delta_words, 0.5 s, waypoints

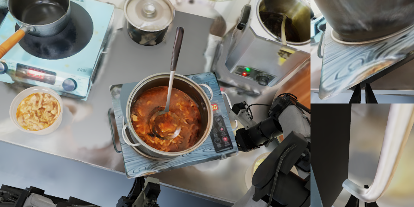R 378 846 229, -28 96 -9, 91 30 30, 10. L 65 837 115, 8 34 94, 95 27 -18, 8. Camera 872, 12 91 39, 99 -13 0

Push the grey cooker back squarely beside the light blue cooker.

R right 11 up 4 away 7 tipaway 1 tipright 2 open 1 L right 9 down 3 near 4 tipnear 1 tipright 3 open 1
